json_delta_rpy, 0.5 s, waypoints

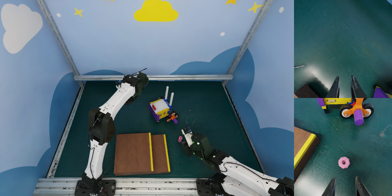R 222 -170 55, 64 32 -70, 45 -89 0, 34. L 437 168 170, 33 38 -87, 73 -68 -2, 17. Camera -126 36 892, 63 1 -78, 0 -100 -1

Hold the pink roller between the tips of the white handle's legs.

{"right": {"position": {"x": 27.8, "y": 13.1, "z": -32.0}, "rotation": {"roll": -0.6, "pitch": 0.1, "yaw": 3.4}, "grip": 0.39}, "left": {"position": {"x": 0.0, "y": 0.0, "z": -0.1}, "grip": 0.17}}
